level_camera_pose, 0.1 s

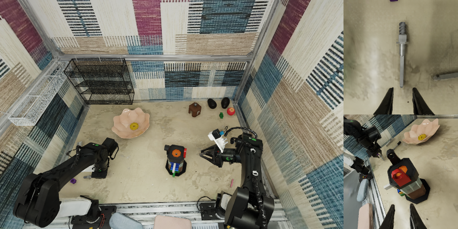R 136 675 330, -88 40 26, 44 46 77, 21. L -384 838 301, -34 94 -1, -5 0 100, 26. Camera 893, -1 77 64, 100 1 0
R534669332412540526544546577021 L404710325466594499495500600026

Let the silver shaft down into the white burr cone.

R534669332412540526544546577022 L404710325466594499495500600025
